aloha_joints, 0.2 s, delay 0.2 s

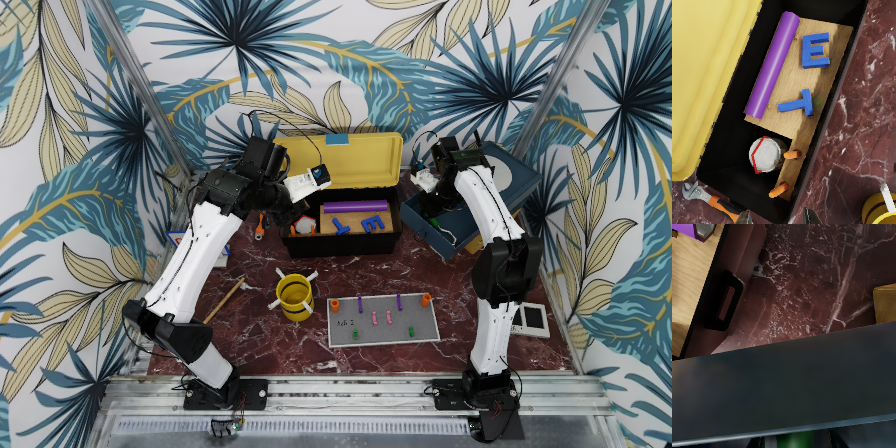R joints 8 117 117 -78 -5 -19, 429 -224 172, 16 12 -98, 47 -88 -3, 29. L joints -27 93 114 -72 9 40, 344 103 335, 47 -41 -78, -86 -40 -31, 23. Camera -146 11 974, 56 2 -83, 0 -100 -2
[-0.474, 1.624, 1.987, -1.261, 0.154, 0.707, 0.25, 0.141, 2.046, 2.044, -1.363, -0.083, -0.334, 0.31]

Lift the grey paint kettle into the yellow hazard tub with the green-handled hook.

[-0.474, 1.624, 1.987, -1.261, 0.154, 0.707, 0.25, 0.139, 2.060, 2.059, -1.380, -0.090, -0.335, 0.00]
